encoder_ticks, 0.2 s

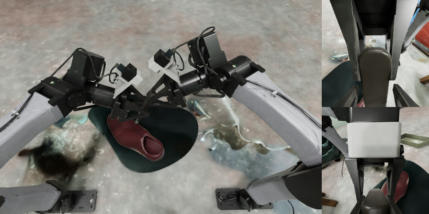R joints 33 93 91 -46 -58 -24, 252 15 308, -16 91 -39, 95 3 -32, 32. L joints -28 82 72 -36 60 22, 240 35 277, -9 -92 -38, -95 -4 32, 53. Camera -4 1 724, 48 -3 -88, -1 -100 2
2419,3109,3085,1522,1391,1776,32,1733,2978,2864,1635,2729,2302,53

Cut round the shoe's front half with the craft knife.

2417,3107,3086,1521,1386,1775,0,1747,2981,2878,1599,2750,2328,53
